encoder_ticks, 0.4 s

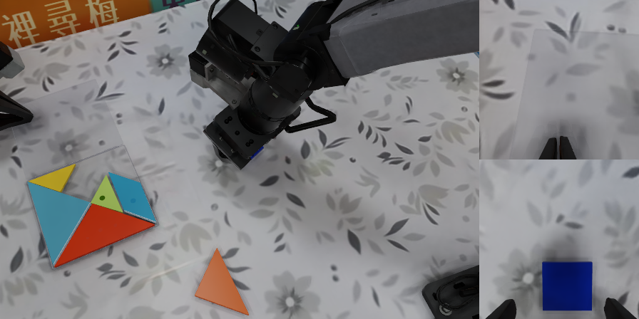R joints 41 100 63 -31 5 12, 301 -66 44, 33 17 -93, 47 -88 0, 72. L joints 5 135 99 -48 48 81, 466 225 16, 12 -73 -67, -98 -18 1, 4. Camera -77 72 608, 51 -19 -84, -33 -94 1
2509,3191,2766,1699,2109,2179,72,2104,3579,3172,1507,2599,2970,4

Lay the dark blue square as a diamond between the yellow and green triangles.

2501,3192,2763,1715,2107,2178,73,2103,3581,3171,1504,2590,2968,5
